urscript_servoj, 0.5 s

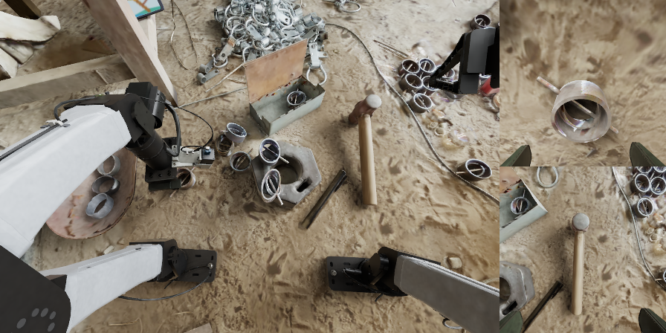R joints -12 77 98 -83 -6 -12, 280 -272 307, 49 1 -87, 2 -100 1, 92. L joints 4 80 50 -60 -1 84, 215 247 62, 1 2 -100, -99 -17 -1, 80. Camera 38 26 542, 38 6 -92, 5 -100 -4
servoj([-0.2179, 1.3435, 1.7074, -1.4402, -0.1133, -0.2133]) # right
rq_move(0) # right
servoj([0.0619, 1.3878, 0.8643, -1.0393, -0.0236, 1.4685]) # left
rq_move(34) # left

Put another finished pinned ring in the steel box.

servoj([0.0707, 1.4477, 0.7562, -0.8773, 0.0029, 1.6685]) # left
rq_move(33) # left
